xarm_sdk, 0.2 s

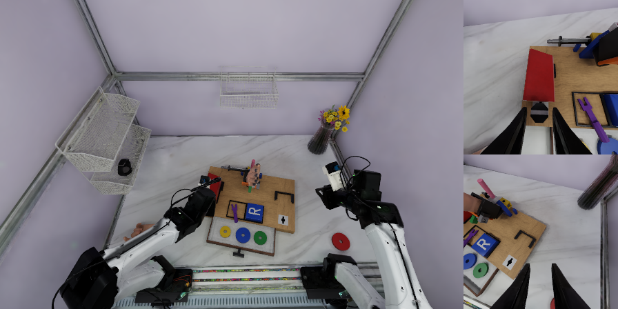R 253 -283 219, 68 22 -70, 31 -95 0, 30. L 274 157 122, 74 -13 -66, -18 -98 -1, 39. Camera -119 71 883, 63 -2 -77, -2 -100 1
right.set_servo_cartesian([252.5, -282.7, 219.0, 179.8, -45.5, 18.0])
right.set_gripper_position(263)
left.set_servo_cartesian([274.2, 157.1, 121.6, -179.5, -48.5, -10.8])
left.set_gripper_position(343)

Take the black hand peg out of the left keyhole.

right.set_servo_cartesian([252.7, -283.0, 218.8, 179.7, -45.5, 18.0])
right.set_gripper_position(268)
left.set_servo_cartesian([277.3, 154.8, 117.4, -179.8, -48.4, -12.0])
left.set_gripper_position(346)
